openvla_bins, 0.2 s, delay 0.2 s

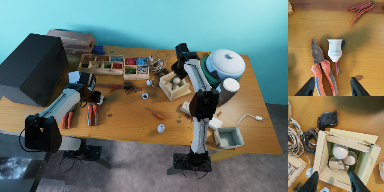R 222 -143 977, 7 16 98, 66 73 -17, 53. L -302 16 935, 0 18 98, 100 5 -1, 58. Camera 935, 2 -50 -86

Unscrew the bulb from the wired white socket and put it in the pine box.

128 128 128 128 128 128 142 128 128 128 128 128 128 157
